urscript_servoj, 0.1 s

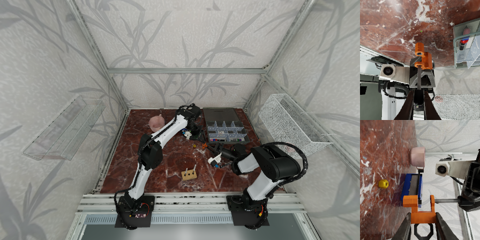R joints 9 103 15 79 -50 -96, 302 -123 106, 50 86 -9, 5 7 100, 29. L joints -40 129 124 -70 40 -110, 304 -90 165, -27 -62 -74, 91 -42 2, 12. Camera -45 55 798, 63 1 -77, 0 -100 -1
servoj([0.1632, 1.8023, 0.2622, 1.3872, -0.8719, -1.6797]) # right
rq_move(176) # right
servoj([-0.6947, 2.2452, 2.1644, -1.2292, 0.7060, -1.9118]) # left
rq_move(222) # left

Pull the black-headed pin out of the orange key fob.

servoj([0.1646, 1.8070, 0.2635, 1.3773, -0.8779, -1.6936]) # right
rq_move(255) # right
servoj([-0.6884, 2.2550, 2.2111, -1.2759, 0.7259, -1.9060]) # left
rq_move(255) # left
